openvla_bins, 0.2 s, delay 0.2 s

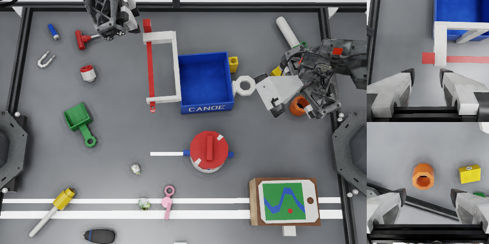R 269 -63 767, 13 22 97, -42 -87 25, 64. L -103 -219 724, 48 21 85, 10 95 -30, 35. Camera 821, -1 -29 -96

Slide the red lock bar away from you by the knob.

129 129 131 128 128 127 253 128 128 128 127 128 129 132
